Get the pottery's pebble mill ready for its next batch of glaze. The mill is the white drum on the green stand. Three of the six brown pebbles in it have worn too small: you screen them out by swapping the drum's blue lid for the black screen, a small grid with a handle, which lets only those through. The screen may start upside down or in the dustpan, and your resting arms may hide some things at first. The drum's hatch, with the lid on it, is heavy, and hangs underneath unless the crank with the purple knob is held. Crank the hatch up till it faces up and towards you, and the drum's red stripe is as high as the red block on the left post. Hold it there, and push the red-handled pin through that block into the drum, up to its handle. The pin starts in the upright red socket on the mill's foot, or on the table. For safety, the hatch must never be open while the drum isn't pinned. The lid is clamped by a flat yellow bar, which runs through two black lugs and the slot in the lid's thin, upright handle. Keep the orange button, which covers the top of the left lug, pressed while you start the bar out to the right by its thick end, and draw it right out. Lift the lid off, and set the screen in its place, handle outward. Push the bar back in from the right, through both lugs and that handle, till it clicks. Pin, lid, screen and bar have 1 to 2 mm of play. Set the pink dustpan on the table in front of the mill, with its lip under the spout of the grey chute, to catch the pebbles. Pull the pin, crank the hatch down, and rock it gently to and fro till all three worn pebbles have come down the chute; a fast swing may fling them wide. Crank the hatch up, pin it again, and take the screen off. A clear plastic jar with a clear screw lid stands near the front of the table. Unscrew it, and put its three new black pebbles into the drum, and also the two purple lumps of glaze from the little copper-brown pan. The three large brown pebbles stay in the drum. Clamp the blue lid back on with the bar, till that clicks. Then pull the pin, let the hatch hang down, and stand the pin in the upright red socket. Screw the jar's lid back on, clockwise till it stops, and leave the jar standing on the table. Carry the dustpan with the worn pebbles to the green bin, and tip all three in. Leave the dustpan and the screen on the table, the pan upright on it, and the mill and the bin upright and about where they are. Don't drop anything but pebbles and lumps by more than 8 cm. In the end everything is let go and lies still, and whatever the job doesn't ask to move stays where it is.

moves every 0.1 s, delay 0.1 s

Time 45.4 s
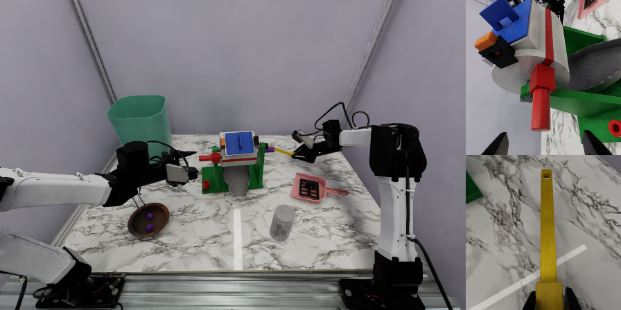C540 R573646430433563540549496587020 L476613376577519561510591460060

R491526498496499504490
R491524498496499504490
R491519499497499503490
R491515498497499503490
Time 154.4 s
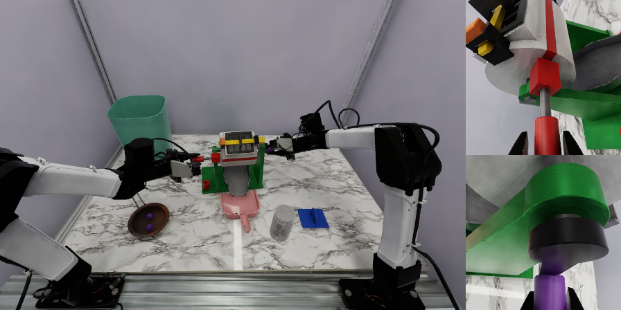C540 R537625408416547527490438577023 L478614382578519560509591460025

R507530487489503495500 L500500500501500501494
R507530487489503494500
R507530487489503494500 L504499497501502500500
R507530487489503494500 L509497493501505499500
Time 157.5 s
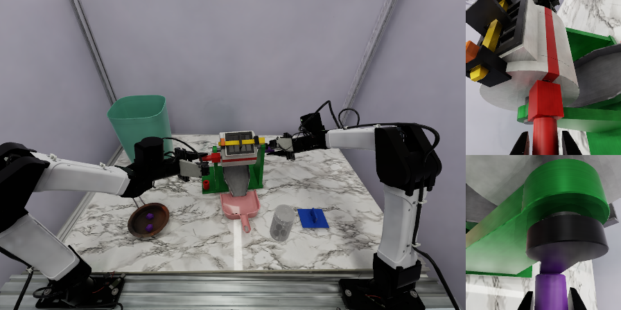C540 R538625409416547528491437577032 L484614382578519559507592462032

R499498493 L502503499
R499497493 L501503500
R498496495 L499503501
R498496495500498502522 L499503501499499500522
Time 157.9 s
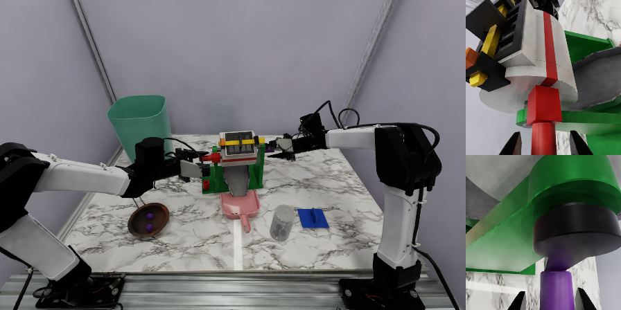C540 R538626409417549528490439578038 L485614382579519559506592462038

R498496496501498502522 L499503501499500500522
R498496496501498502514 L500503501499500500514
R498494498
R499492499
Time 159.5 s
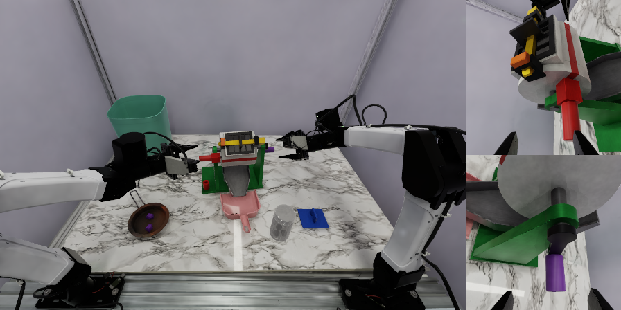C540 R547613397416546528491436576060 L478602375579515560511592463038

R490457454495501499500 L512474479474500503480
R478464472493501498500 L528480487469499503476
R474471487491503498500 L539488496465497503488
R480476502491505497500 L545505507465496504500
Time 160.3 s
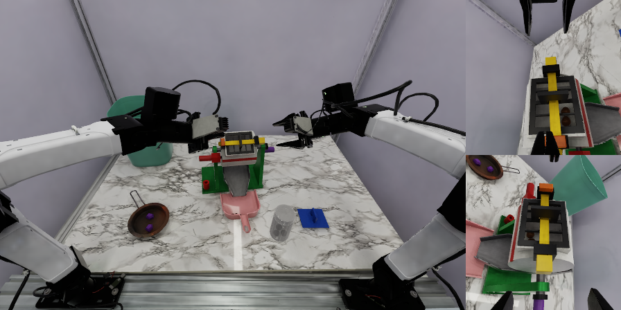C540 R537587381413543525489434575060 L500586375579537548512568427000

R503513512494506496500 L502509497492498503500
R503512512495505496500 L497508495495499503500
R502511512495505496500 L497507495496499503500
R502509510496504497500 L498506496497500502500
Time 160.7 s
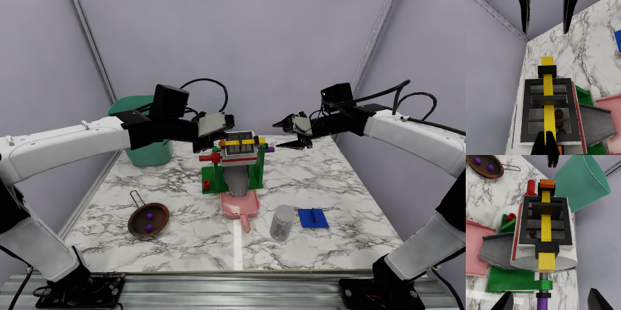C540 R537589382414545525490437577060 L502588376578541547513562423000

R502505506498503498500 L498505496
R502500502 L499503497
R501497501 L499502497
R500496501 L499501498
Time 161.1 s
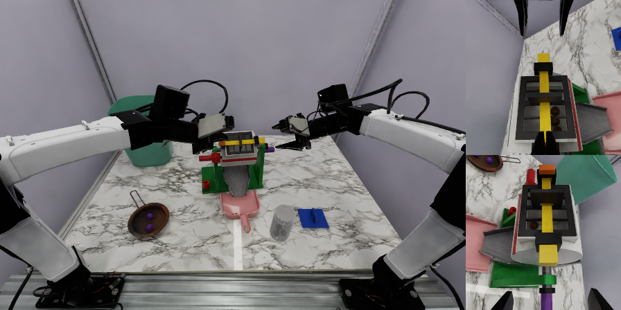C540 R537591384416548527491440579060 L501589375577544546513561421000

R500497500
R500498500
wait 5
R494502501 L500506505501499500500
R489505502 L501513511501498499500
R484507503 L501517515
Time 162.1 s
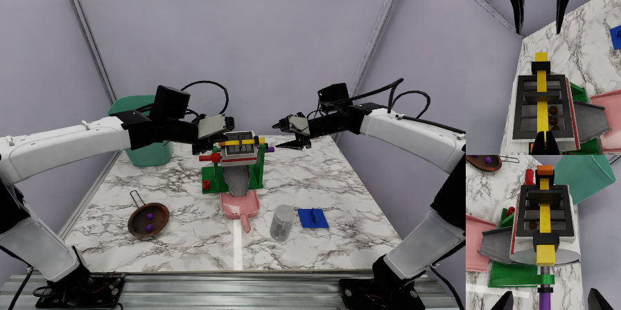C540 R537591384416548527491439579060 L502589375577544546512560421000

R481510504 L500522517
R482513506 L498527517499498502500
R485514507 L495532517497496504500
R486513507 L492534516496495506500
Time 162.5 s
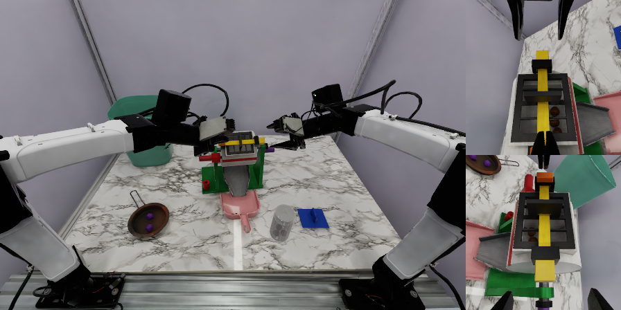C540 R532591384416547526490439579060 L502592377577543547513561422000

R487513506 L491536514495495507500
R487512506 L489538514495494508500
R487513506 L487541515494493509500
R490512505 L487540514494493509500
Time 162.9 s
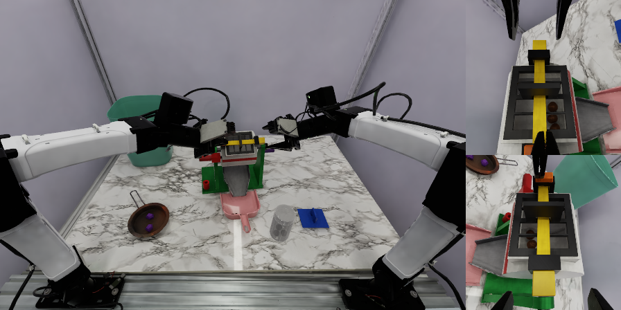C540 R529593385416547527491439579060 L501595378576545547513560421000

R493510504 L487539512494494509500
R495507502499500500479 L487537511494495508500
R496507502499500500479 L487537511494495508500
R497507501499500499486 L487537511494495508500
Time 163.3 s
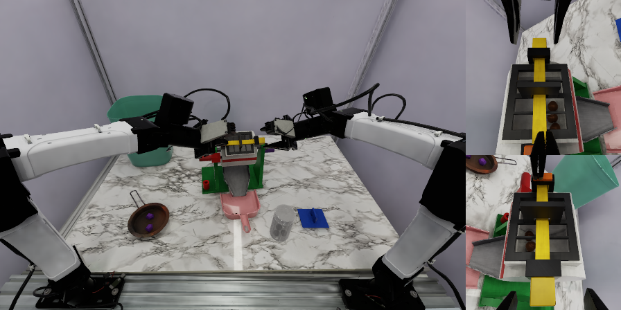C540 R528594386416547527491439579047 L501596379575546547513560421000

R498506500 L487537511494495508500
R499503499 L488537511494495508500
R500502499 L487537511494494509500
R501502499500500500480 L487537510494494509500
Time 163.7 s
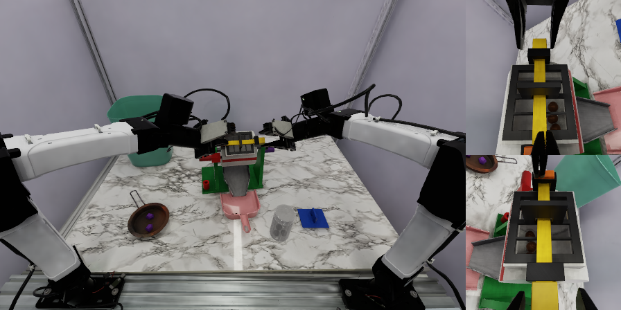C540 R527595386416547527491439579040 L502596379576545547514560421000

R501502499500500500480 L487537511494494509500
R501502499500500500487 L487536511494494509500
L487536510494494509500
L486536510493494509500
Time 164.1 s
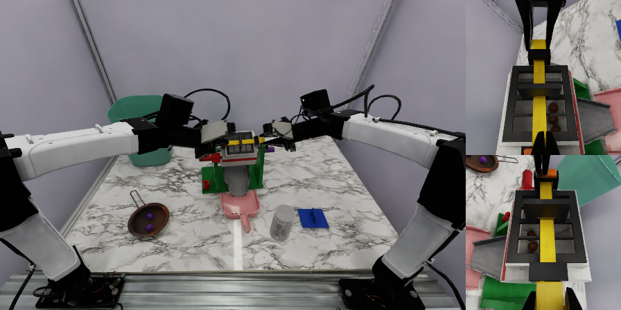C540 R527596386416548526491440579021 L502596379576545547514560421000

L486536510493494509500
R501499500500500500480 L486536510493494509500
R501499500500500500480 L486536510493494509500
R501499500500500500481 L486536510494494509500
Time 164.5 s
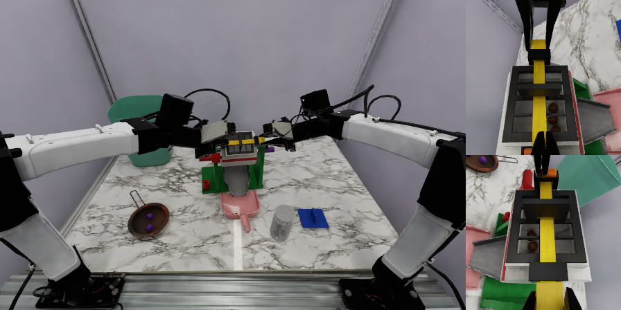C540 R527596386416548526491439579020 L502596379576545547514560421000

R501499500500500500481 L486536509493494509500
R501499500500500500481 L486536510493494509500
L486536510493494509500
L486536509493494509500
R507499501 L486536509493494509500
R513499502 L486536510493494509500
R517499501 L486536510493494509500
R521499501 L486536509493494509500
R519500501 L486536509493494509500
R515500500 L486536510493494509500
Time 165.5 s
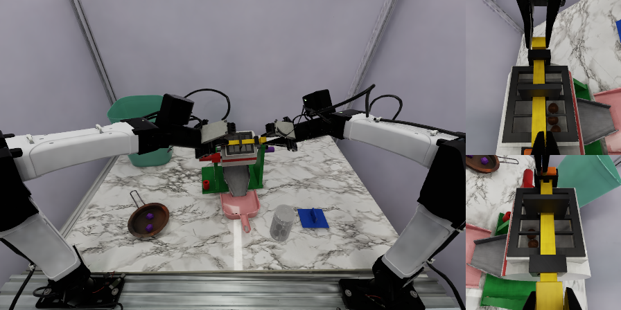C540 R529596387415547525490440579020 L502596379576544547514560421000

R512500500 L486536509493494509500
R510499500 L486536510493494509500
R510499500 L486536509493494509500
R510499500 L486536510493494509500
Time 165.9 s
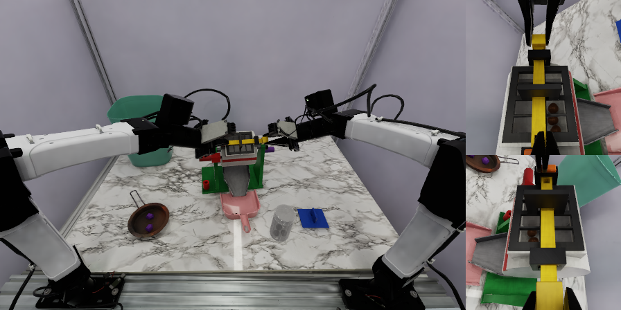C540 R530596387415547525490440579020 L502596379576544547514560421000

R508499499 L486536510493494509500
R504499499 L486536509493494509500
L486536510493494509500
L486535510494494509500
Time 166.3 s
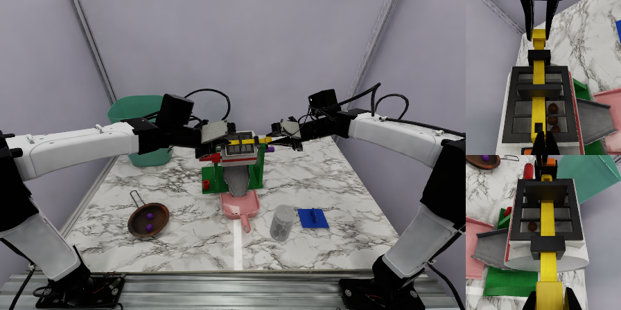C540 R533596387416548526491440580020 L502596379576544547513560421000

L485536510493494509500
L485535510494494509500
L485535510494494509500
L485535510494494509500
L485536510493494509500
R512500502 L488524505495495507500
R527500504 L491513500496496506500
R540500505 L494501495498498504500
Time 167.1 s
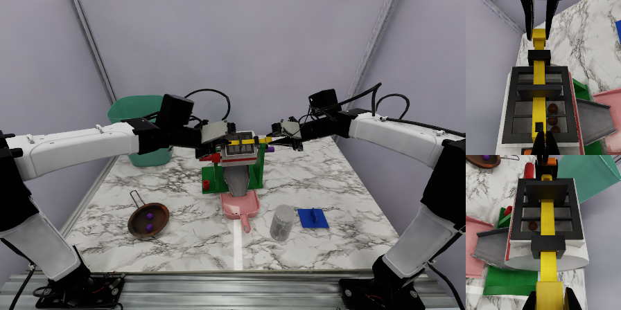C540 R534596387416548526490440579020 L502596379576544547513560421000

R548501506 L497488490500499501500
R549501506 L487478482494495500514
R549500506 L476468475488490498509
R548499506 L458466471479482498518
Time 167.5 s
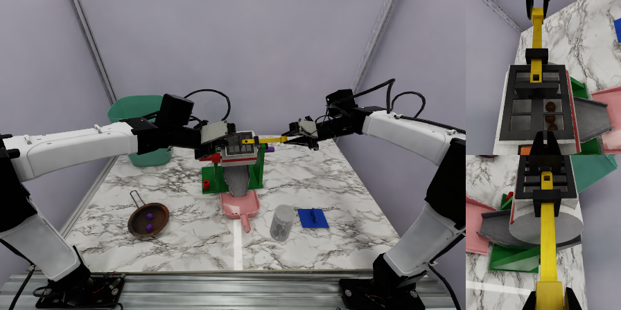C540 R548597389417548527492440580020 L501596377575547547514558419007

R547498505501497501490 L445465472473475497508
R540499521496501502490 L438468472468471496518
R532503537491504505490 L435473473466469496512
R517517554482510508490 L438487472464467497515
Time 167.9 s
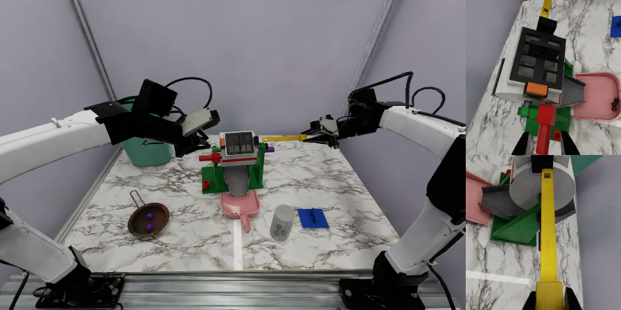C540 R565597394420551532494440580020 L485590372562560550534537414027

R506529562475515510490 L442499470464467497508
R500548555471520511490 L448516470465465498507
R500561550470524511490 L453526472467464498500
R501570543471526510490 L459534475470462498500
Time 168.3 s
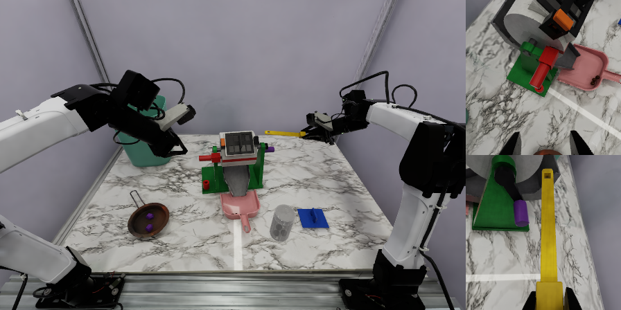C540 R569607411423554533509458590020 L467593366545577545563509423039

R499577542471527509490 L462544477471461498500
R498580540472526509490 L465549479472460499500
R496580539473525508490 L467549482474459500500
R495567529480519507490 L468547484478458501500
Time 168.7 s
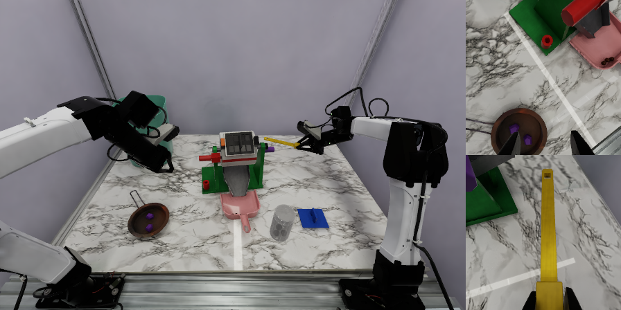C540 R571630422429561536534484593020 L454610360526591533587492452040

R494554522487514506490 L469548485479457502500
R493537516495508505490 L469550486480456503500
R492529511499504505490 L469551487481456505500
R491527506499501504490 L471550489482458506500
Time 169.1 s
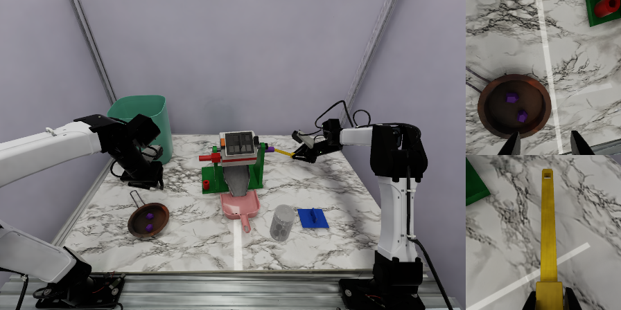C540 R572646428433564538548498588020 L443627355510598518599491494040

R491527504498500504490 L474547491484460506500
R491525502498500504490 L481536495489467504500
R491523501499499504490 L486528497492473503500
R491519500499499504490 L495514500497483501500
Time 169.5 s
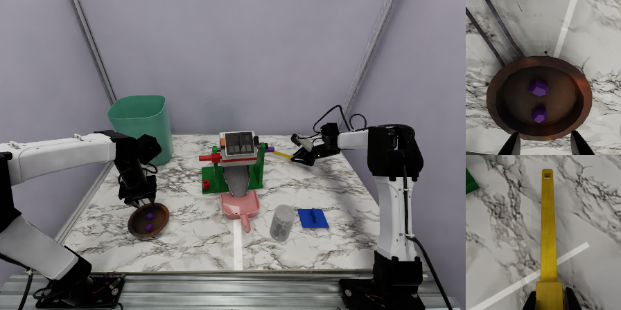C540 R572651429434564539549498587020 L433643351497600500595503531040

R491515501499499503490 L500505502500490499500
R491512500498499503490 L503499502501495498500
R491511500498499503490 L503498501501497498500
R491511500498499504490 L503498500
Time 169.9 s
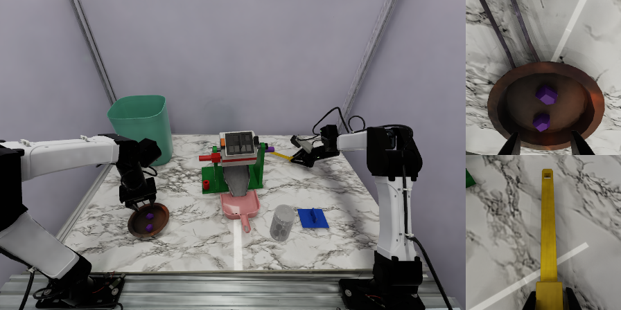C540 R573652429434564539549497587020 L431646351496600497591505542040

R490511500498499504490 L504498500
R491510499498499504490 L504498500
R493505499499498503490 L503498500
R495500499499498502490 L502498500
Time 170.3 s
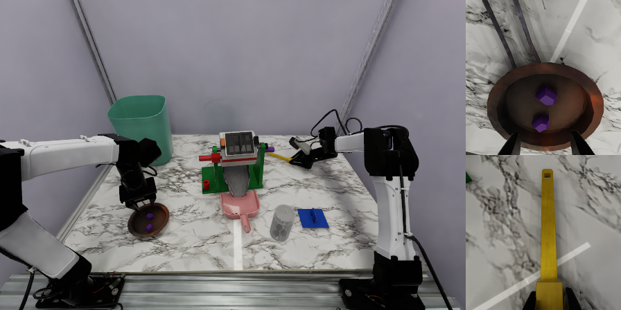C540 R571655429433563539550499587020 L431646351496600497590505543040

R496500498 L502498500
R497500498 L502498500
R498500499 L502498500
L502498500
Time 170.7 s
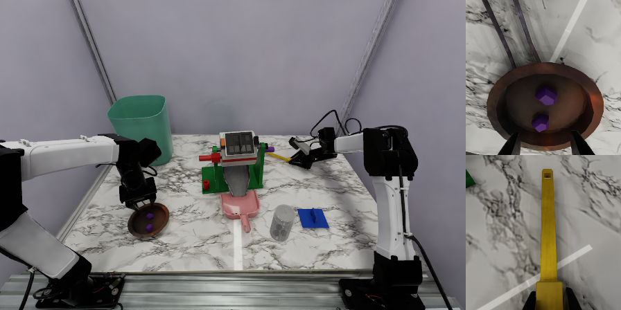C540 R570655429432562538549500587020 L431646351496600497590504543040

L501498500
L501498501
hold
hold
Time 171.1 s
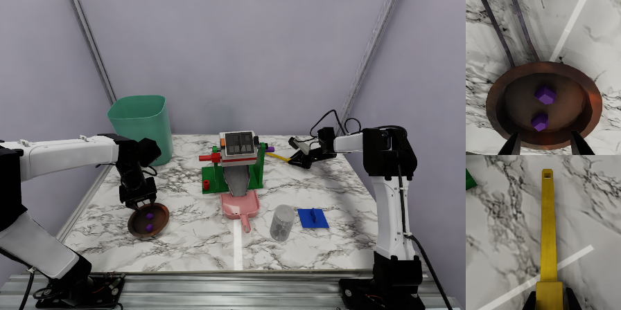C540 R570655429431562537548501588020 L431646351497600498590504543040

hold
hold
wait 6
R502500500501501500509 L499506503
L499513505501499500500
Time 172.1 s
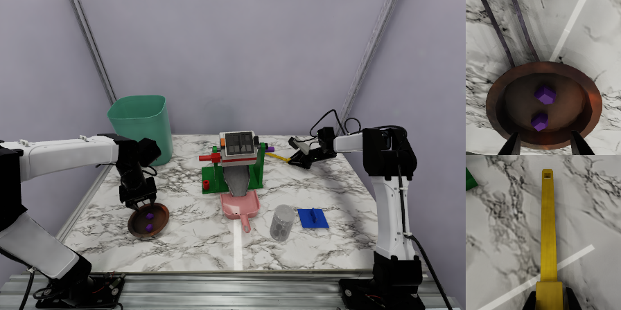C540 R570655429431562537548501588020 L431646351497600498590504543040

R502500500501501500516 L499520507
R501500500501500500515 L498526505
R501500500501500500528 L496530502498499502500
R501500500501501500518 L495530501497498502500
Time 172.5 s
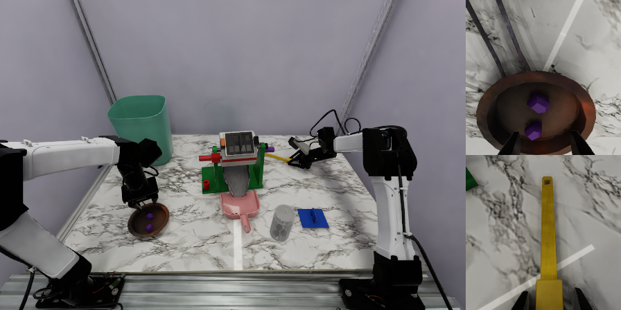C540 R570655429431562537548501588037 L432648354498600501590501543040

R501500500501501500512 L495527500498499502500
L495525499
R503492500 L495525498
R505486498 L495525498497499502500
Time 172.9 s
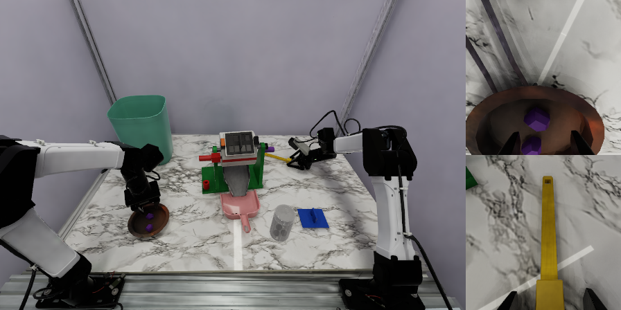C540 R570655429431562537548500588052 L432654354498600501590501544040

R507476497 L495525497497499502500
R510466495 L495525497497499502500
R510450490499502499500 L495520496498499502500
R510434488500503498500 L495516496
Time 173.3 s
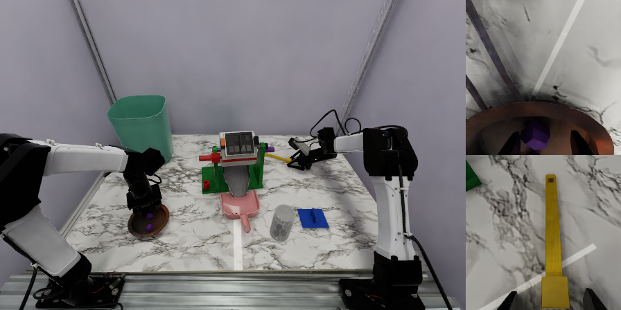C540 R570654427431563536548503588052 L432658355498600500590501544040

R503421476498507494495 L495512496498499502480
R496417464494512491495 L494511495497499502480
R489420453490516489491 L494511494497499502467
R482427446486518489494 L494511493496499502475
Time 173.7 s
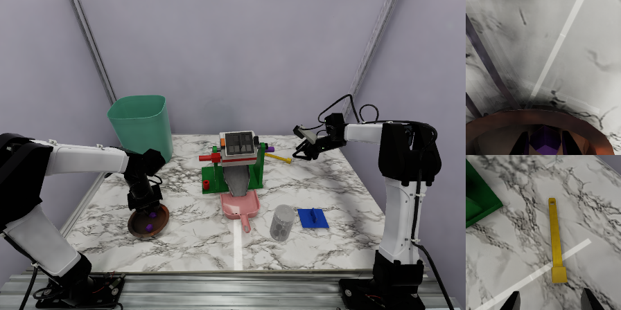C540 R571633422437567540553500585047 L433659355499600501590501544026

R481436443484520489493 L494511493497499502476
R487442443484523489500 L494511493497499502476
R491439446488525490500 L494503493497499502490
R492430448493526491500 L495495493496499502490
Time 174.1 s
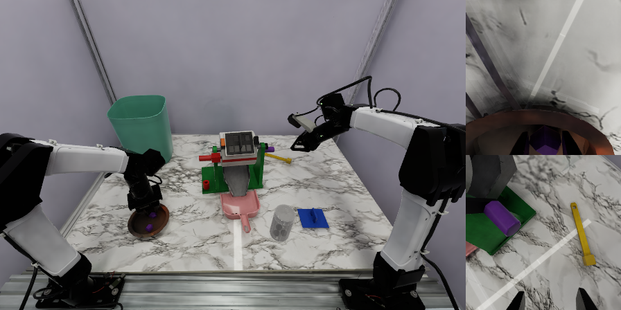C540 R562614406449577539564503577040 L433659355499600501590500544026

R492425448497528493500 L495482493496499502490
R493424448499529493500 L495468494497499502490
R484433451501531494500 L497461497
R476442455503532495500 L498458499
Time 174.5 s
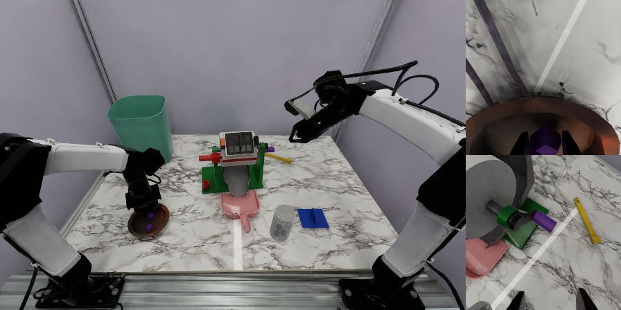C540 R553593391463581545577500564040 L432656354497600498590503544026

R461465467505533498500 L497469497
R452483480508533500500 L496481495
R445501495510534503500 L496490495
R440508504512534504500 L497492498
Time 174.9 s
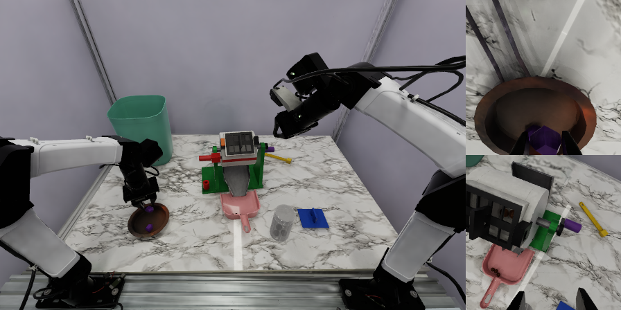C540 R535582377473579555588497548040 L432649354498600499590502544026

R445502508515531508500 L498492500
R449490510518528511500 L499491501
R465484511517524512500 L499492501
R473480512516521511500 L499493502
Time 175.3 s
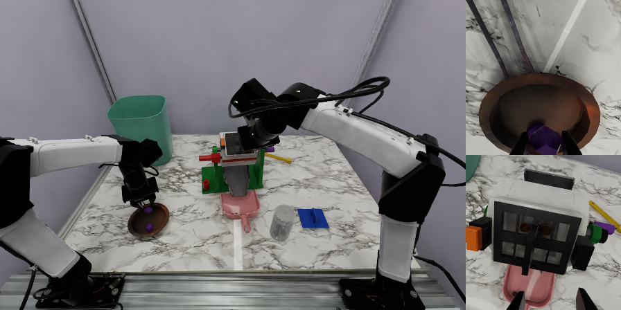C540 R514589374484575565595495529040 L432648353497600498590503544026

R488482511513516508500 L499496501
R498484510510512505500
R506486508507509503500
R506486507506507503500
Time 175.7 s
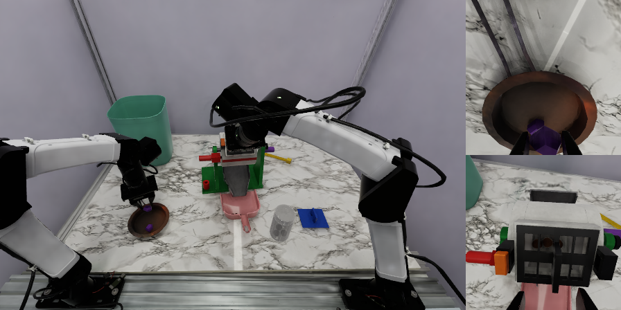C540 R508588375487569572598499519040 L431646354497600498589503545026

R505487506506506502500
R504487506505505502500
R503488505505504502500
R502492503503503501500
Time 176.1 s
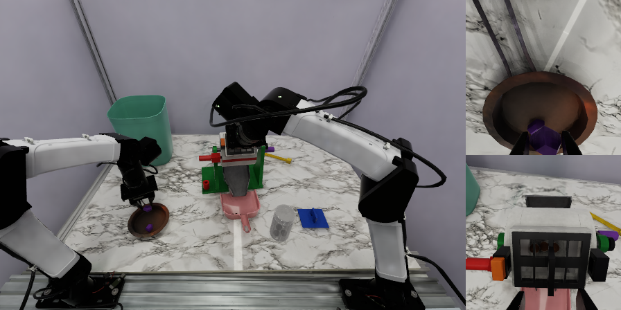C540 R509586377489566574599500515040 L431646354497600499589503545026

R502499502
hold
R500503499
R500504499
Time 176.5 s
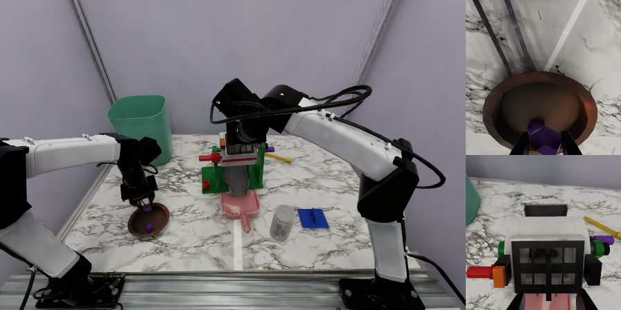C540 R510584377490564576599501513040 L431646354497600499589503545026

R500503499
R500503499
R500502499
hold
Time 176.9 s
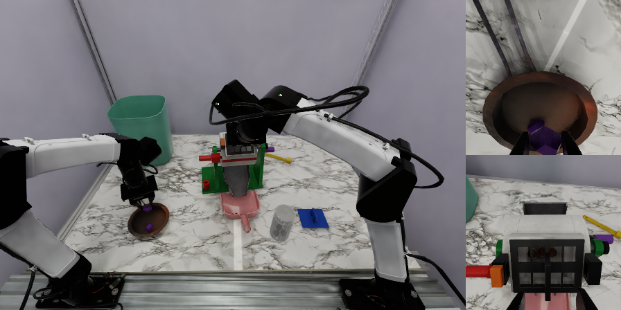C540 R510585377490564576599500513040 L431646354497600499589503545026

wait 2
R500507501
R500514502
R500519505501500500500
R501513507
R501499510503500505500
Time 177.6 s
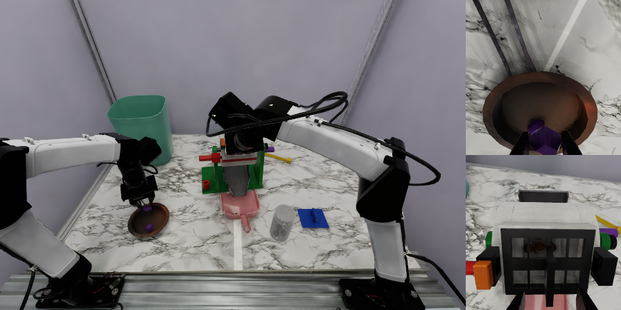C540 R509593378494567574599495513040 L431646354497600499589503545026

R501490512504500506500
R501487512504499506500
R503492514503499505500
R504493511502499503500
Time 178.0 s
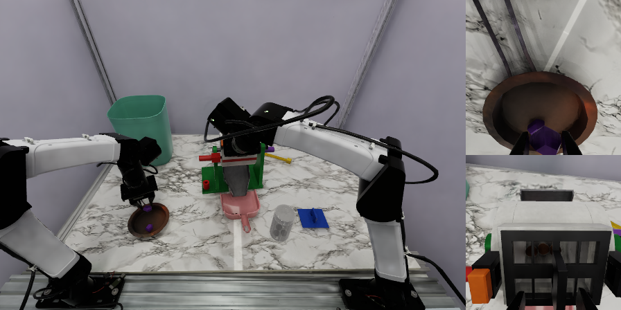C540 R508596380493566575599497512040 L431646354497600499589503545026

R504492507502499503500
R503489503502498503480
R503490502502498503480
R504490502501498502487
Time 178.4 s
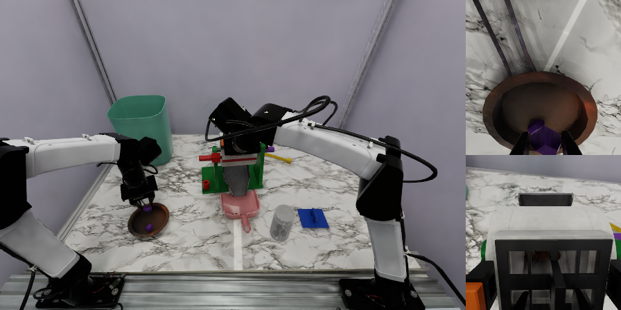C540 R508596382493565576599497512027 L431646354497600499589503545026

R504489501501498503500
R504487501501499503500
R503489501501499503500
R501495501501500501480
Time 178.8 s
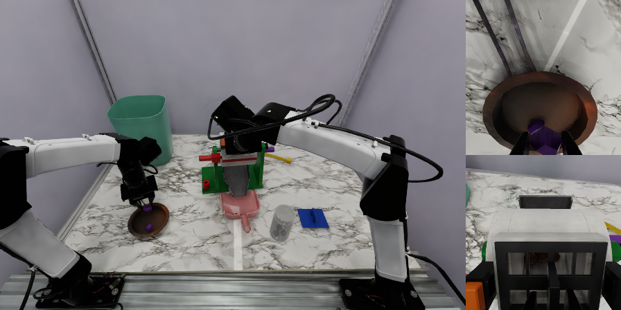C540 R509594382491564576599499513020 L431646354497600499589503545026

R499502500500500500480
R499506500499500499491
R500506500499500498495
R500506500499500498495
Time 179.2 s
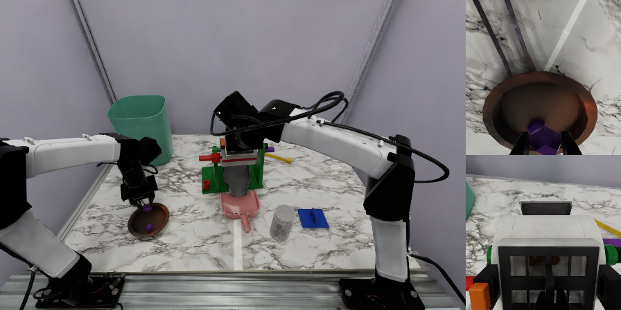C540 R509592382489563577599501513006 L431646354497600499589503545026

R500506500499500498495
R500506500
R500506500
R501501496
R501497493
R502488487
R503479482
R505475479
R503476480
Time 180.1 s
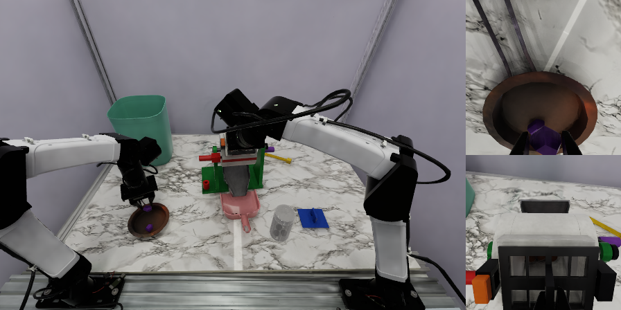C540 R510589380489564576599499514006 L431646354497600499589503545026

R502486487
R502492493501503500495
R501495498502503501495
R499496499502503501495
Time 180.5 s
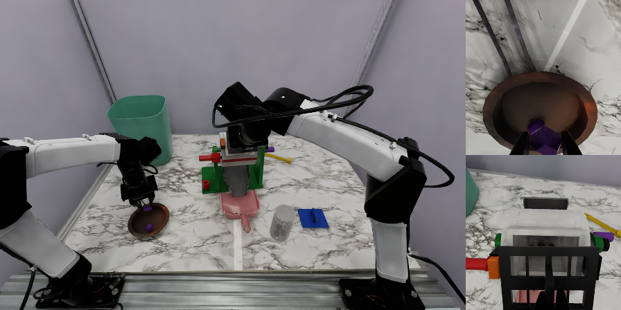C540 R510586376489566575599499516006 L431646354497600499589503545026

R498495500502503501495
R498496500502503501495
R498496500502502501495
R498497499
